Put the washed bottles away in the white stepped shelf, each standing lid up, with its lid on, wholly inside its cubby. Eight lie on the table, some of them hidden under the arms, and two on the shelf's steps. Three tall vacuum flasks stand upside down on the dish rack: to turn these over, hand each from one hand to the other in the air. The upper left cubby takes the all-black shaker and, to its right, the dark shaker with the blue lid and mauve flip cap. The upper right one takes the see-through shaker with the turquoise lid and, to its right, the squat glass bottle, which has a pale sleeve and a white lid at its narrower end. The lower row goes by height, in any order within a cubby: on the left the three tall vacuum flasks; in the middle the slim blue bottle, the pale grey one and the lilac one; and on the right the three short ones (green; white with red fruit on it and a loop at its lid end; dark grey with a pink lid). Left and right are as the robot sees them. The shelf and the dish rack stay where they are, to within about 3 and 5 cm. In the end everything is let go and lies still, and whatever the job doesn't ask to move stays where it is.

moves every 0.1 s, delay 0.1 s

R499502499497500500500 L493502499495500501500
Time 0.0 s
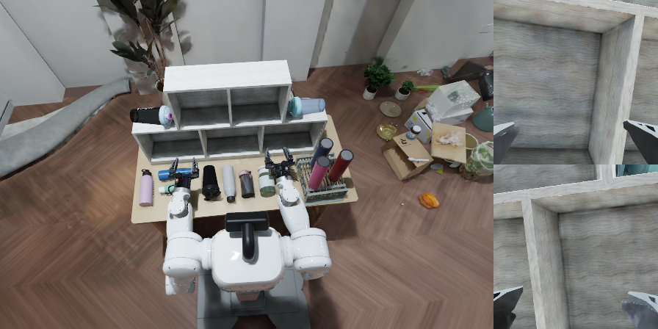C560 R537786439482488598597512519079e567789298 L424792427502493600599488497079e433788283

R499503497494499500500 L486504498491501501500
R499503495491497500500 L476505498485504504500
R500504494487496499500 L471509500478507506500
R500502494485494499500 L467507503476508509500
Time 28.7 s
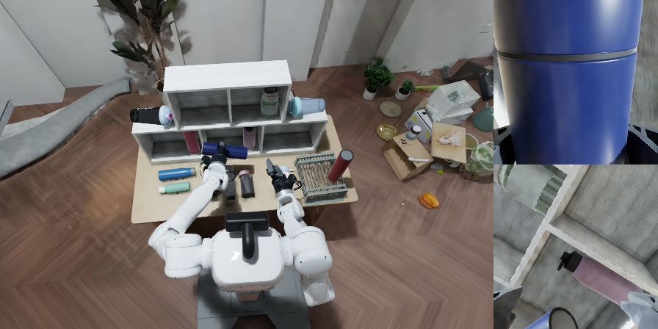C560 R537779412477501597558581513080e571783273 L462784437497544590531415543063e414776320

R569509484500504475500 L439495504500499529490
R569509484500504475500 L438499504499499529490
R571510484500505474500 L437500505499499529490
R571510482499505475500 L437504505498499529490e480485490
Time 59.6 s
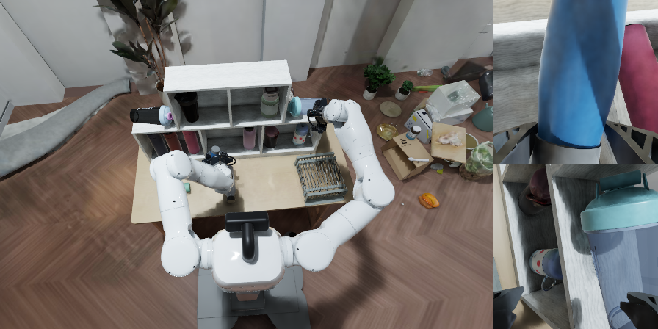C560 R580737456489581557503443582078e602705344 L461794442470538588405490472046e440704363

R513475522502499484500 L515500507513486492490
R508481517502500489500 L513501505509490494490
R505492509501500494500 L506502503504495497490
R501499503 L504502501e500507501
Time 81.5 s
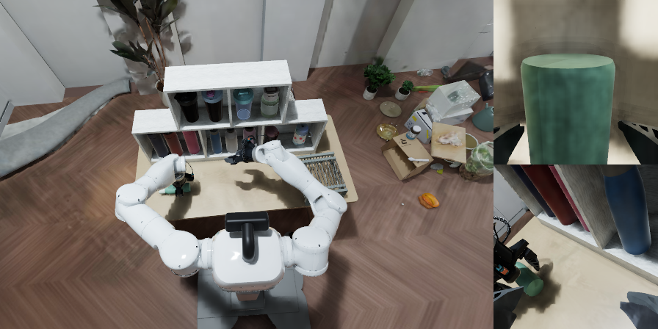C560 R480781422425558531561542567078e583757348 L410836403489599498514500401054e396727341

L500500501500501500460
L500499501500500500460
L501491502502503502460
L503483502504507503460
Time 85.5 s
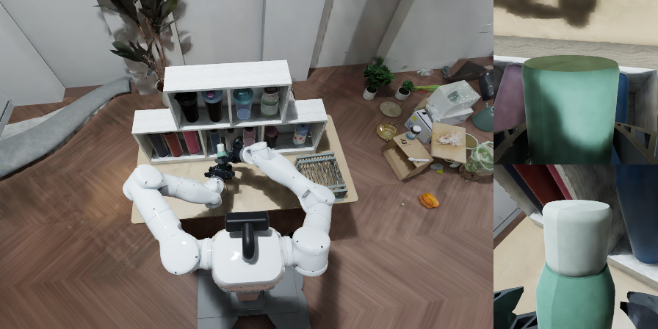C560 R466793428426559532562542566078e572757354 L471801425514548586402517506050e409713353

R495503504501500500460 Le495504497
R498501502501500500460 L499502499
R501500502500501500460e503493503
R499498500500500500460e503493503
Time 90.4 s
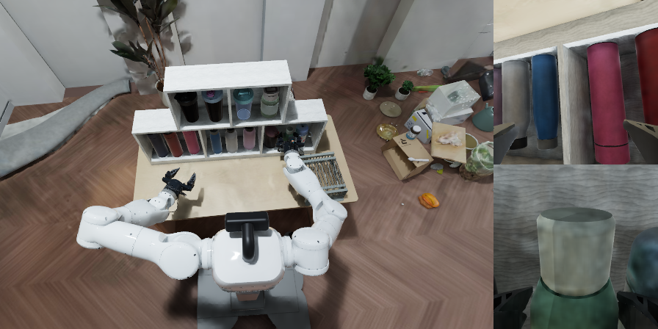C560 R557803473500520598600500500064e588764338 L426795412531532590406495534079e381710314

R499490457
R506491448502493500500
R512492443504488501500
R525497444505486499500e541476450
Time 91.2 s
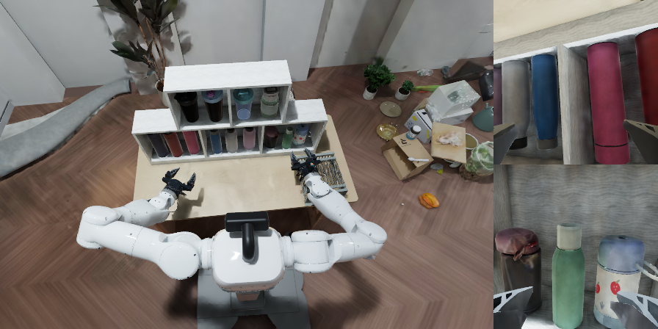C560 R568794438473509596596499527064e613751313 L426795412531532590406495534079e381710314

R503504494
R500502499
R500502499
hold
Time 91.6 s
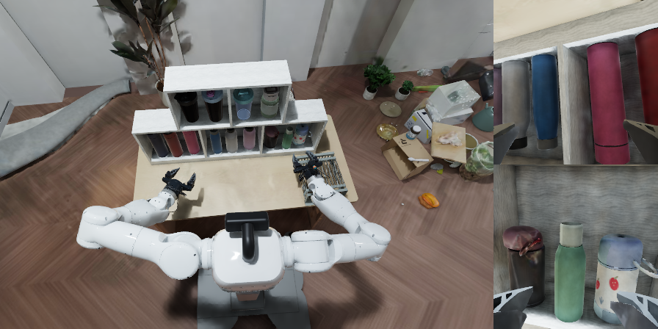C560 R569795437472509596596498528064e614749311 L426795412531532590406495534079e381710314

hold
hold
hold
hold
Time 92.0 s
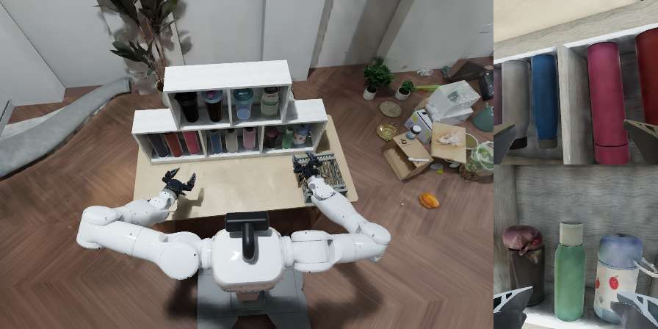C560 R569795437472510596596498528064e614748311 L426795412531532590406495534079e381710314

hold
hold
hold
hold
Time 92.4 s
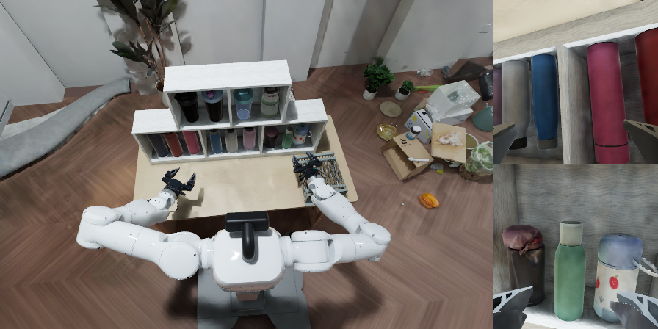C560 R569795437472510596596498528064e614748311 L426795412531532590406495534079e381710314

hold
hold
hold
hold
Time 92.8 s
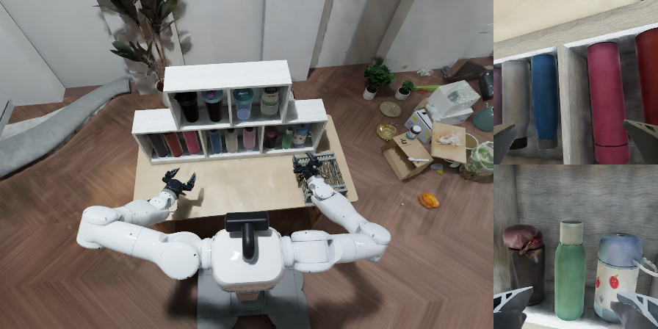C560 R569795437472510596596498528064e614748311 L426795412531532590406495534079e381710314

done
